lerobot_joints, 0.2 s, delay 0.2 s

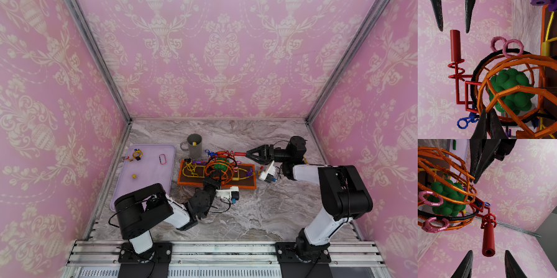R joints 6 99 43 56 -82 -110, 328 -111 219, 6 100 -1, -32 3 95, 36. L joints -60 98 23 75 -37 90, 274 19 168, 92 -40 -1, 0 2 -100, 5. Camera -120 58 882, 63 0 -78, 0 -100 0
{"right_j1.pos": 5.9, "right_j2.pos": 99.2, "right_j3.pos": 42.7, "right_j4.pos": 55.8, "right_j5.pos": -82.3, "right_j6.pos": -110.0, "right_grip.pos": 39, "left_j1.pos": -60.4, "left_j2.pos": 98.4, "left_j3.pos": 22.9, "left_j4.pos": 74.9, "left_j5.pos": -37.4, "left_j6.pos": 90.1, "left_grip.pos": 5}

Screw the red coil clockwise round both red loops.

{"right_j1.pos": 5.9, "right_j2.pos": 99.2, "right_j3.pos": 42.6, "right_j4.pos": 55.8, "right_j5.pos": -82.3, "right_j6.pos": -110.0, "right_grip.pos": 40, "left_j1.pos": -61.8, "left_j2.pos": 98.8, "left_j3.pos": 22.9, "left_j4.pos": 77.4, "left_j5.pos": -39.4, "left_j6.pos": 91.2, "left_grip.pos": 0}
